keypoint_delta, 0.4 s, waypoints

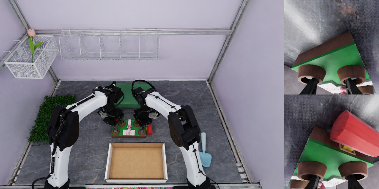R -14 814 460, -23 96 -14, 48 -2 -87, 43. L -134 812 461, 21 97 -14, 51 2 86, 42. Camera 864, 0 76 65, 100 0 0

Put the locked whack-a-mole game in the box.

R498476499517502476492502522 L499474500486499479511500523
